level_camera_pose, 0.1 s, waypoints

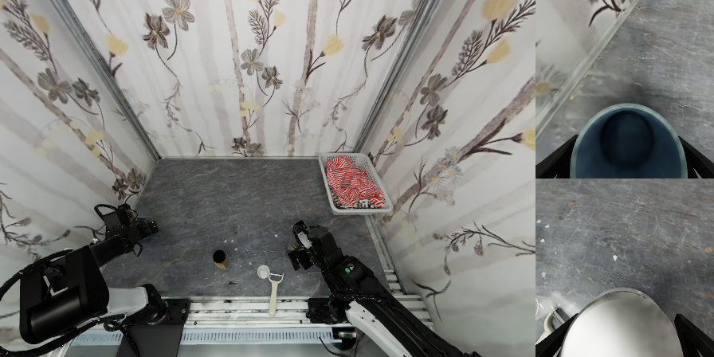R 126 706 252, -35 75 56, 84 -1 54, 95. L -529 755 342, -32 77 56, 87 1 49, 95. Camera 804, 1 77 63, 100 -1 0
R531677313465575556584499554095 L368689335468577556587501549095

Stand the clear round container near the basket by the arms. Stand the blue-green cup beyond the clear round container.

R530679313464575555584500555036 L368690336467575557587501549037
